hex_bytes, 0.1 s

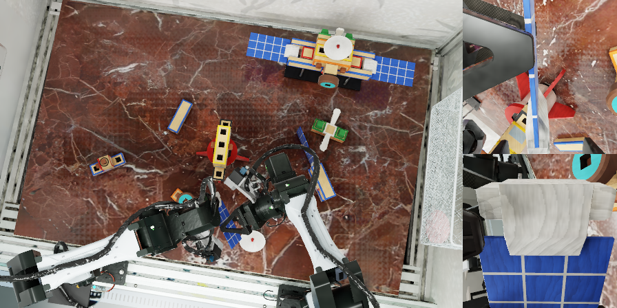R -3 1218 45, -82 48 -31, 36 85 37, 66. L -60 1185 84, 36 86 36, -82 47 -32, 47. Camera 1361, 0 98 17, 100 0 0

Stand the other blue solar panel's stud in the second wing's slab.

800800800800800800BBC8037FA8408008008007F9
